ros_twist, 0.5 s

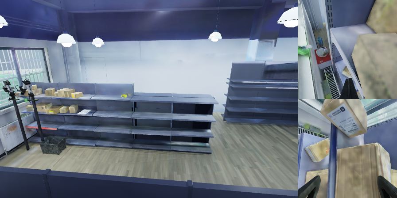R 214 170 116, 65 60 -47, 61 -4 79, 93. L 327 496 79, 77 -46 -44, -45 -88 15, 0. Camera -2938 -3084 1066, 95 10 -30, 10 -99 0

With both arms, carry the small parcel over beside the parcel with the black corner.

right_twist: {linear: {x: 0.003, y: 0.022, z: -0.036}, angular: {x: -0.05, y: -0.11, z: 0.07}}
right_gripper: {position: 0.094}
left_twist: {linear: {x: 0.006, y: -0.007, z: -0.029}, angular: {x: 0.03, y: -0.11, z: -0.10}}
left_gripper: {position: 0.001}
